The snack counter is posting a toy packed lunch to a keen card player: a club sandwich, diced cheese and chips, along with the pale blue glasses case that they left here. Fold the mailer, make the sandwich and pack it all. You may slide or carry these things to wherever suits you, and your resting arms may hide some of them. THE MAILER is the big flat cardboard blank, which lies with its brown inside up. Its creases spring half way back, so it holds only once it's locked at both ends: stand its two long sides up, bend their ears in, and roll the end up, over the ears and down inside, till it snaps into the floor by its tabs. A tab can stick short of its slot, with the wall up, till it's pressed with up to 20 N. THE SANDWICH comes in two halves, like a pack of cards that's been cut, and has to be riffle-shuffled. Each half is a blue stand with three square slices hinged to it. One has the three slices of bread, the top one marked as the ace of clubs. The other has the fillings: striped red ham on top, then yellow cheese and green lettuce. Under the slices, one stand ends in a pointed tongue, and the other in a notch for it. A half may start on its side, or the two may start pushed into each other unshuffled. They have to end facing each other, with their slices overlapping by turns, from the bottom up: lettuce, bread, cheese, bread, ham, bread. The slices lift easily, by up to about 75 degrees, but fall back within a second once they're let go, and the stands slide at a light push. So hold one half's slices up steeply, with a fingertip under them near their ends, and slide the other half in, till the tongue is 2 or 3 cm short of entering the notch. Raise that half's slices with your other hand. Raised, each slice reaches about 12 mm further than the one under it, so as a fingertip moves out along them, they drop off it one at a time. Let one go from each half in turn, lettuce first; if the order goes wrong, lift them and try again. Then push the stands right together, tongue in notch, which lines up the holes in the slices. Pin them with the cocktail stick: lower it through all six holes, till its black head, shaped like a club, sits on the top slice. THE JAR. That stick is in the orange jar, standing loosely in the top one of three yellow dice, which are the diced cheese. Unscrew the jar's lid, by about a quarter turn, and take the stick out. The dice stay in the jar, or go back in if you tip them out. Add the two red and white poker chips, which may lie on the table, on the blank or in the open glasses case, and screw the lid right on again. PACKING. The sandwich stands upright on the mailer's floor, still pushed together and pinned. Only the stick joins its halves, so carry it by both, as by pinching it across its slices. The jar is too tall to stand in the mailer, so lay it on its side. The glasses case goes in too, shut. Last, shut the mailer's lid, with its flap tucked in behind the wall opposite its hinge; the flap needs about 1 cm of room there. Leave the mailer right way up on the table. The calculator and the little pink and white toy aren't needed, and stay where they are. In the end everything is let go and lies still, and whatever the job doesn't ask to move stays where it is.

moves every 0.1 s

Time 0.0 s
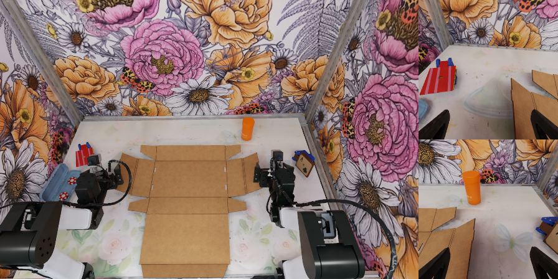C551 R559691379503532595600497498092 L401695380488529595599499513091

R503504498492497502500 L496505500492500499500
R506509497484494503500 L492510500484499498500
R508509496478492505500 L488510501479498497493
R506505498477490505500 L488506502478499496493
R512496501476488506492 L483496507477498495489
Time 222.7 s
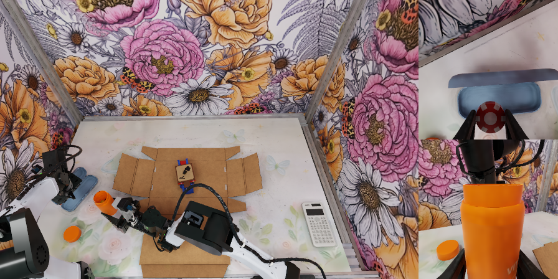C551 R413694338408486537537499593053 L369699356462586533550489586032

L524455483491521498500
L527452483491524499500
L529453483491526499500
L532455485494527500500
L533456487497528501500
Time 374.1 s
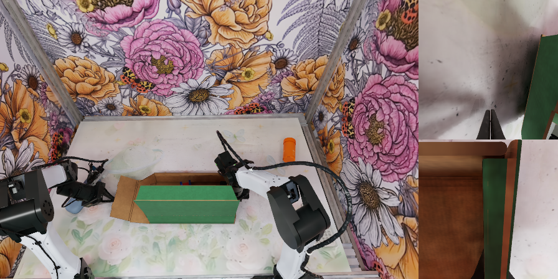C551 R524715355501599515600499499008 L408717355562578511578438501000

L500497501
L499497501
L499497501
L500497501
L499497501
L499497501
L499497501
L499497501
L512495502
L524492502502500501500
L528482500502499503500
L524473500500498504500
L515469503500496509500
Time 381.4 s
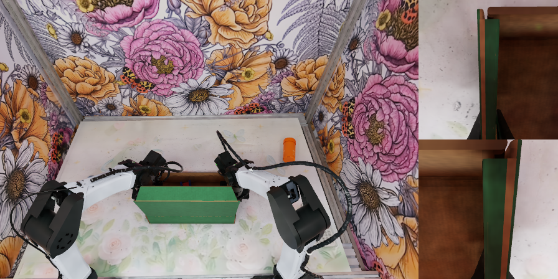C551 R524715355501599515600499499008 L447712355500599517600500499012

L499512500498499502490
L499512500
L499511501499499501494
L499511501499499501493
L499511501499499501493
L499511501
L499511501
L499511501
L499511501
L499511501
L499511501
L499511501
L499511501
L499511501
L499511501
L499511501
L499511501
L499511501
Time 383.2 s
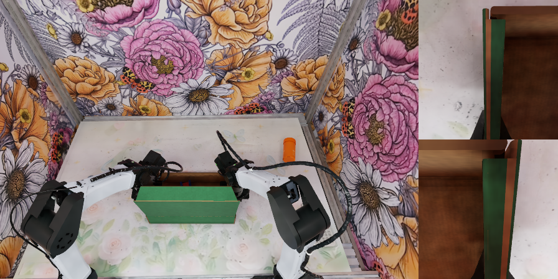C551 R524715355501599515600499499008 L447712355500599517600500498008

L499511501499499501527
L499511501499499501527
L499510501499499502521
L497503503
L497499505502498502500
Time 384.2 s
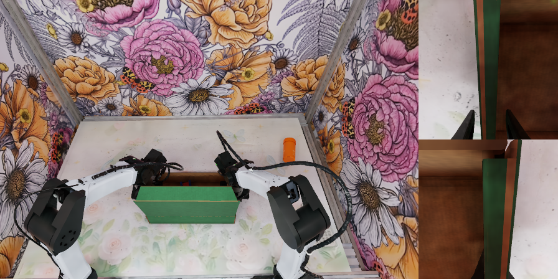C551 R524715355501599515600499499008 L447709352500600509600500498034

L501434505505499495500
L505441502504499489500
L506456498502500483494
L505465498502500479494
L504471498502500476490
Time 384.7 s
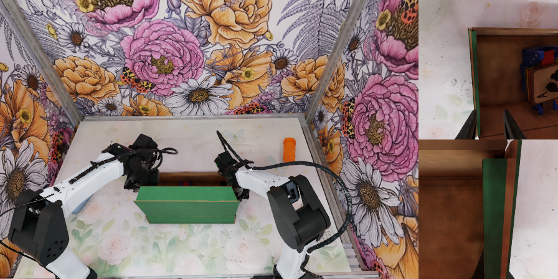C551 R524715355501599515600499499008 L450693353519598511598481499028

L505474496501501474494
L507476495501502472491
L508476496502503471494
L509474496503503470491
L509471496503503470494
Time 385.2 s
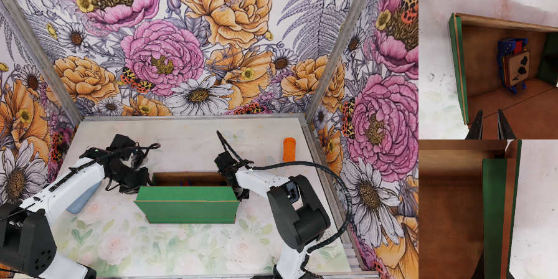C551 R524715355501599515600499499008 L451688350550586507586450501014

L509470497504503470493
L508470496504503470500
L506470493504502472500
L504470491504502474500
L504467482507501481495
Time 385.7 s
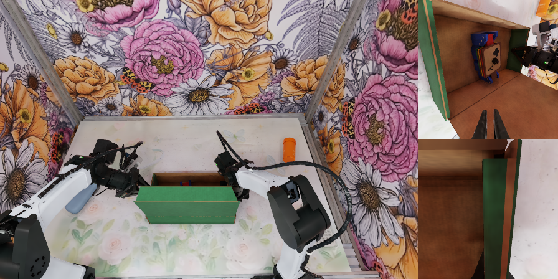C551 R524715355501599515600499499008 L452683347574568506567426504006

L504465473508501487495
L504466464509501493500
L504470461507500496500
L503481468503500498500
L503493465500499499504
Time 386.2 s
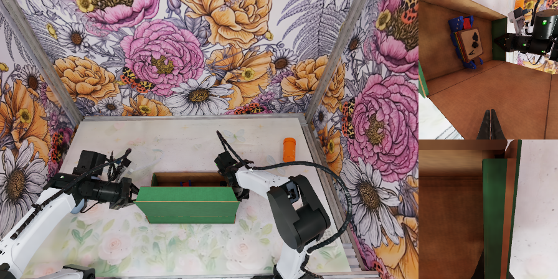C551 R524715355501599515600499499008 L453672334580558511559420495000

L501500463
L500501469
L500505471
L499511474
L499515476
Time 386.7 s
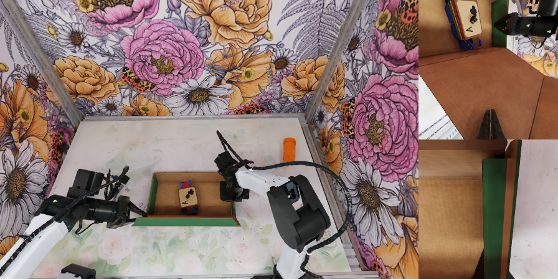C551 R524715355501599515600499499008 L454676319582557509558418496000

L498513483500498502500
L499512490500498502500
L499513492500498502500
L499512493501498503500
L498509496502497503500
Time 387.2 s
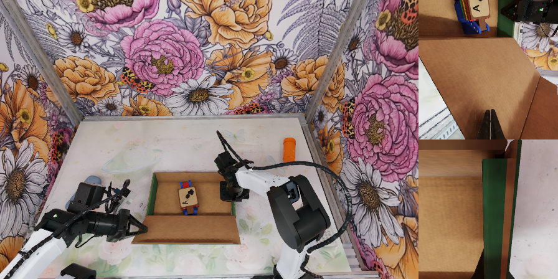C551 R524715355501599515600499499008 L454681312582558506558418499000

L498507498502497502500
L498506500502497502500
L498505501502497502500
L497505503502497504500
L495506504502496506500
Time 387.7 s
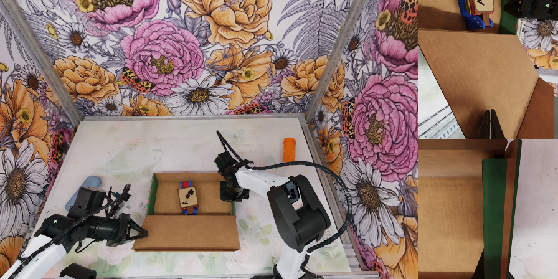C551 R524715355501599515600499499008 L454683311581558506558419500000

L494506504502496506500
L495505504502496506500
L495504504502497505500
L496503503502497504500
L496503503502497504500
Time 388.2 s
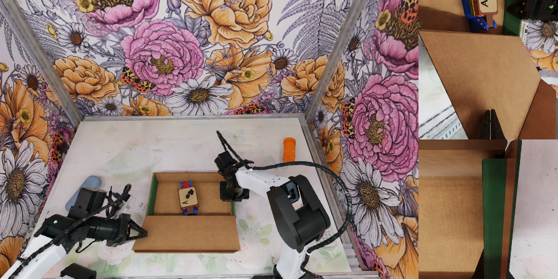C551 R524715355501599515600499499008 L453684311580560507560420501000

L496502503502497503500
L496502503501497503500
L497502503501498503500
L497502503501498503500
L497502503501498503500
L497502503502497503500
L497502503502497503500
L497502503501498503500
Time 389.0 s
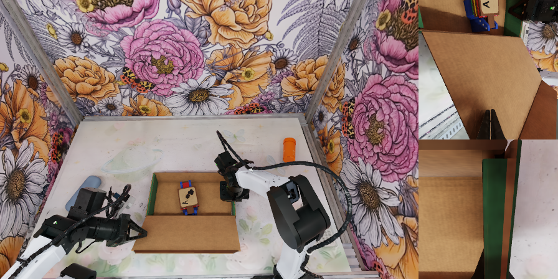C551 R524715355501599515600499499008 L453684311579560508561420501000

L497501503501498502500
L497501503501498502500
L498501503502498502500
L498501502
L497501503
L498501503
L498501503
L498501503
L498501503
R500500500501500500514 L483500504500499507536
R500500500501500500511 L467498505498500512536
R500500499500500500509 L459495505497501515522
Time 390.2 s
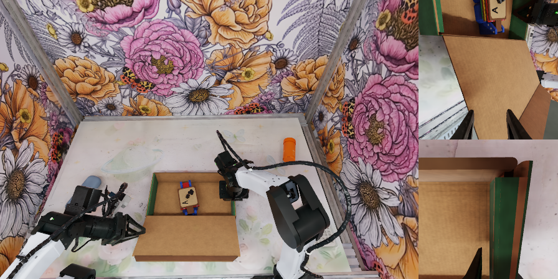C551 R523716356499599517600501499019 L447684313575565509565424505036

R503500495499500498517 L459492508502505515534
R504500493498500498517 L462491509507508515533
R505499493498500498510 L461490514511509515517
R506499493498501498500 L471491510509508512500
R508488488496501497500 L471496512509508513516
